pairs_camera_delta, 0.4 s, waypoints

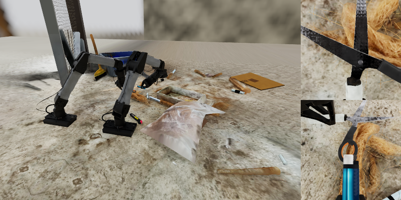R -62 -104 1224, -66 48 58, 40 -43 81, 18. L -212 -76 1260, 6 74 67, 95 16 -26, 15. Camera 612, 0 -88 -47

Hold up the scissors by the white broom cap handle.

R: position x=+0 y=+0 z=+1 rotation rx=+0.1 ry=-0.1 rz=-0.3 grip=-18 | L: position x=+15 y=-8 z=-7 rotation rx=-0.5 ry=+2.0 rz=+0.4 grip=-15
